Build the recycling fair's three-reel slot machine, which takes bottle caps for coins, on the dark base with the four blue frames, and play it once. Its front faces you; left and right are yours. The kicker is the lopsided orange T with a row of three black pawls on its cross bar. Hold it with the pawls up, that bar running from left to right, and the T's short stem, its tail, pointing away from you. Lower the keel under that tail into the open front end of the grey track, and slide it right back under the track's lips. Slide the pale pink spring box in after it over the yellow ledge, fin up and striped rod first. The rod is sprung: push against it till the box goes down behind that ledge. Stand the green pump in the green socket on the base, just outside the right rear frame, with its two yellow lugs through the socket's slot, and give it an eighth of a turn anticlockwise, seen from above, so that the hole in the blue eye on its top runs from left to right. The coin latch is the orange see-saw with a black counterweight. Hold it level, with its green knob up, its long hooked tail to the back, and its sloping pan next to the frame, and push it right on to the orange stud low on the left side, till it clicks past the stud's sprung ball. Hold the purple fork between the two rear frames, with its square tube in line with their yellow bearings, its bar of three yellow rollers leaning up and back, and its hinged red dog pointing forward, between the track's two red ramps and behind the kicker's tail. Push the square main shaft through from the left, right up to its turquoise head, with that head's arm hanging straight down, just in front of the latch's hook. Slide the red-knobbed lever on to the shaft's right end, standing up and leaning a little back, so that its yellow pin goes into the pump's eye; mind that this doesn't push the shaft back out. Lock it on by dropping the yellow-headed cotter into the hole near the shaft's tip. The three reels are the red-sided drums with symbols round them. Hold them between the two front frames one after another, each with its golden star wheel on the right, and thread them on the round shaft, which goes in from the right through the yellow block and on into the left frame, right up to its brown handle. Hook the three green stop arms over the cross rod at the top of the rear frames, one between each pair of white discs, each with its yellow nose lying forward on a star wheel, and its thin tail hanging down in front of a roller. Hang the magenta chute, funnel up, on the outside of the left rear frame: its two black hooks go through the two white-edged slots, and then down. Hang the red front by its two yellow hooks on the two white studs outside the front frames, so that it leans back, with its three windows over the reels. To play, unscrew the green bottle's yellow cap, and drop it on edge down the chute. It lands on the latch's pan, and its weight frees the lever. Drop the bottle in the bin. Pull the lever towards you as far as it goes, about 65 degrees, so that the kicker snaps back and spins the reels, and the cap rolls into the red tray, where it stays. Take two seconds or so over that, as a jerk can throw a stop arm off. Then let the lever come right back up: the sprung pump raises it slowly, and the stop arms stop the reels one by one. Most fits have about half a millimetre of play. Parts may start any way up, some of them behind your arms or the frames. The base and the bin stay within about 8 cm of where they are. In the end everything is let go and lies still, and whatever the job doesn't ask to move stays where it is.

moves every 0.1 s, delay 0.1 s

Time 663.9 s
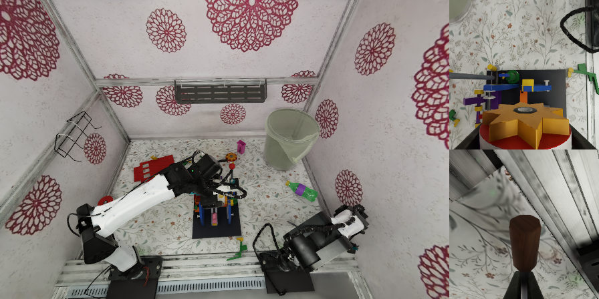C549 R599708303490599508445501416007 L499663327549586517505517402072

R496499500
R497500500
R499500500
hold
hold
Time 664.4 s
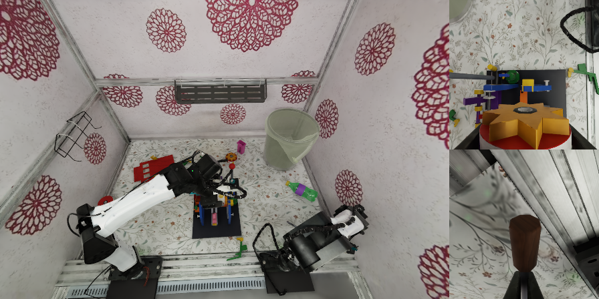C549 R598708302489599507445500416007 L499663327549586517505517402072

R495500509501503501494
R490499519502506501494
R484499530503511503494
R481499535504515504494
R487501526503514504494
R491502522503514503494
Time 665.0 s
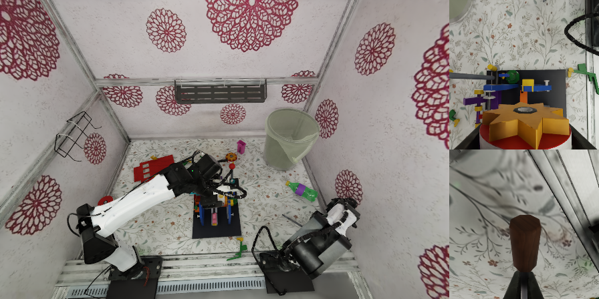C549 R593707310487599509442500419007 L499663327549586517505517402072

R493502520503513502494
R495510517502510501494
R497516512502507501494
R500520506501506501494
R501520504501504501494
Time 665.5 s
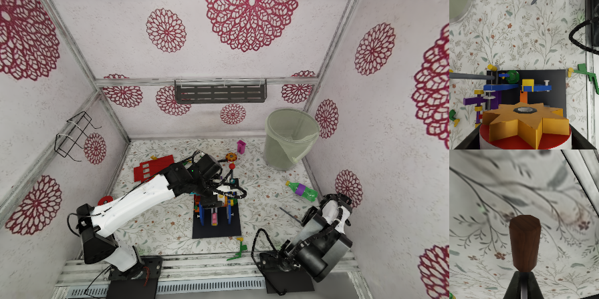C549 R590709315486598512433499426007 L499663327549586517505517402072

R502517504
R502515504
R502514504
R501514503
R501515503
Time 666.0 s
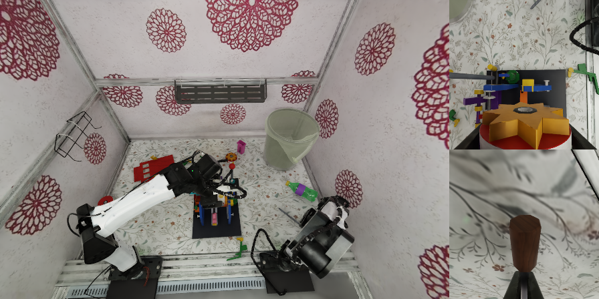C549 R590713316486598512432500426007 L499663327549586517505517402072

R500513502
R500510502
R500506502
R500505502
R499505501
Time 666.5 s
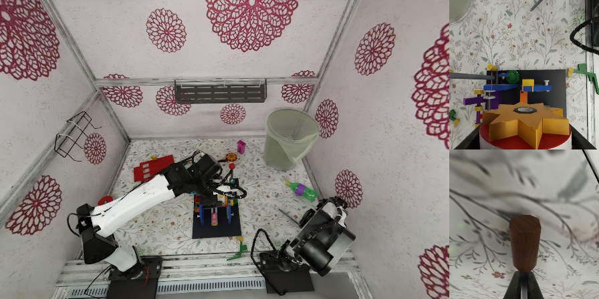C549 R591715316486598513432500427007 L499663327549586517505517402072

R499505501
R499503500
hold
hold
hold
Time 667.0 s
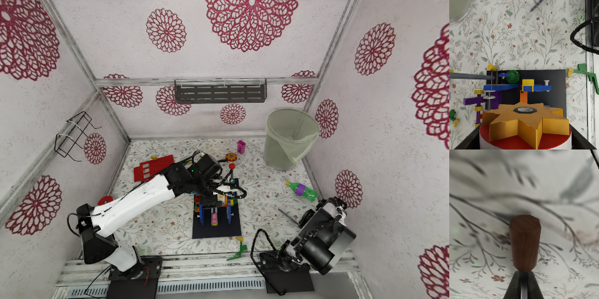C549 R591717316486598513432500427007 L499663327549586517505517402072

R499501500
hold
R499503500
R500504500
R500505500
R500504501
